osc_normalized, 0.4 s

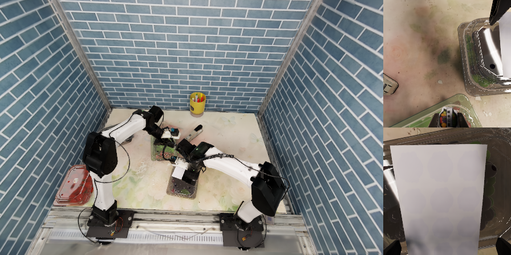R 191 -63 116, 10 13 -99, 95 -31 5, 91. L 337 44 146, -13 -65 -75, -97 22 -2, 17. Camera -135 -52 866, 64 -1 -77, 2 -100 3

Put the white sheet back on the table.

[-0.021, -0.051, -0.060, -0.034, 0.002, 0.005, -1.00, -0.001, -0.003, 0.000, 0.000, 0.001, -0.002, 0.72]
